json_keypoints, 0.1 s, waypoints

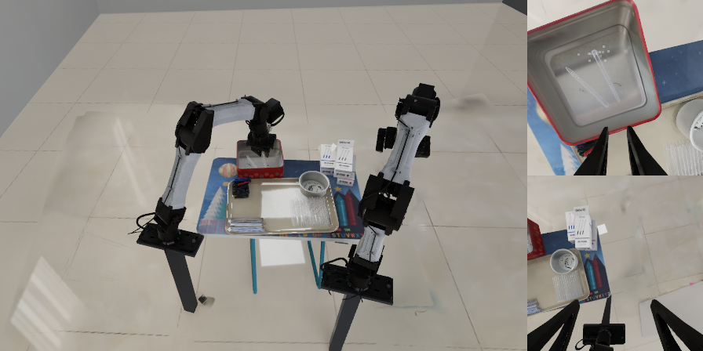R 275 -356 311, 49 -2 -87, 1 -100 2, 95. L 401 92 106, 22 -5 -97, 1 -100 5, 25. Camera -599 -182 953, 71 19 -68, 26 -96 0
{"right": {"points": [216.6, -353.8, 416.1, 274.6, -298.4, 310.0, 275.2, -412.9, 312.4]}, "left": {"points": [374.1, 97.8, 222.8, 401.0, 69.4, 107.1, 400.6, 114.8, 104.8]}}

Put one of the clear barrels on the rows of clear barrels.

{"right": {"points": [216.6, -353.7, 416.2, 274.5, -298.3, 310.1, 275.2, -412.9, 312.5]}, "left": {"points": [416.7, 104.4, 206.0, 446.0, 84.1, 89.2, 435.3, 128.9, 87.8]}}
